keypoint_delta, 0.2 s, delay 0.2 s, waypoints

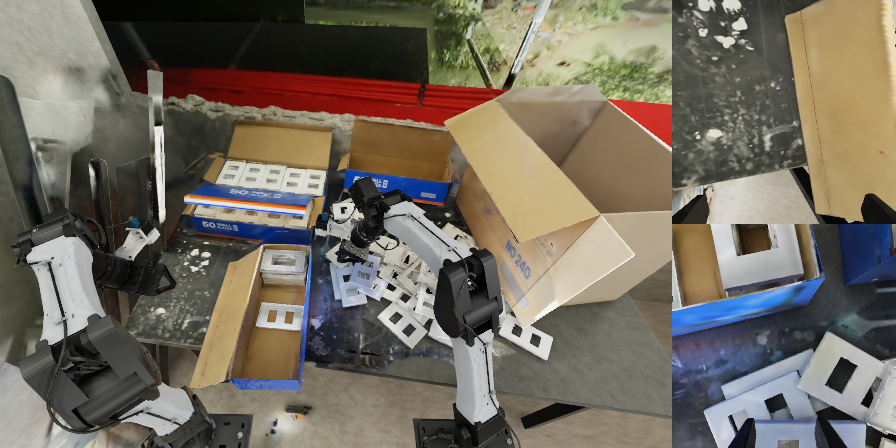R 40 720 504, -43 90 9, 24 2 97, 37. L -378 644 367, 26 91 31, 95 -20 -22, 88. Camera 841, 2 76 64, 100 -3 0

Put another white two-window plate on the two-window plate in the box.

R546506500505505505513501512 L500500500504499499496501501
